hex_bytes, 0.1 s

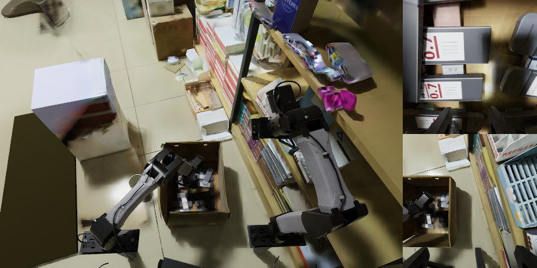R 234 669 452, -2 88 48, 100 0 4, 92. L -50 1275 477, 3 100 0, 100 -3 7, 40. Camera 837, 1 84 55, 100 -1 0

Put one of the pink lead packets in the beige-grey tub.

8008008008008008000007D67D08398237E27FB943
